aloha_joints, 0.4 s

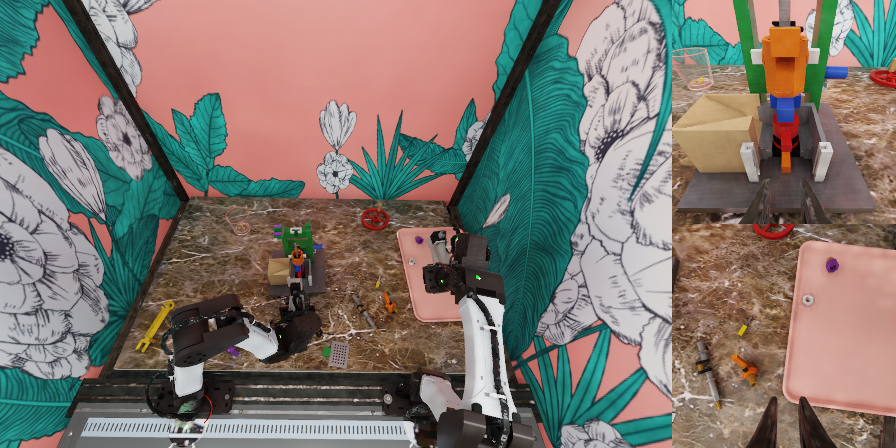R joints -12 61 65 -60 -12 -18, 266 -326 221, 56 10 -82, 17 -99 0, 16. L joints -65 112 35 47 -67 -27, 289 46 67, 98 7 -20, 8 -100 0, 23. Camera -122 -60 910, 63 -1 -78, 1 -100 2
[-1.140, 1.947, 0.614, 0.817, -1.164, -0.479, 0.25, -0.205, 1.070, 1.128, -1.053, -0.208, -0.318, 0.17]

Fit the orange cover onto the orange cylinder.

[-1.092, 1.764, 0.535, 0.640, -1.061, -0.508, 0.26, -0.100, 1.090, 1.115, -1.039, -0.084, -0.166, 0.34]
